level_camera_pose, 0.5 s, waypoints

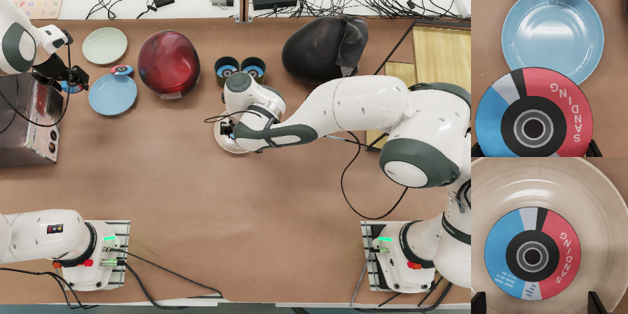R 6 989 424, 3 100 0, 100 -3 7, 89. L -552 808 517, 3 100 -1, 100 -3 1, 88. Camera 1038, -2 95 32, 100 2 0
R502747356503600500600497507089 L362702379503600499600497501088

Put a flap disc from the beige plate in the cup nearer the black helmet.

R500748355500600500600500504089 L383702383500600501600500503071
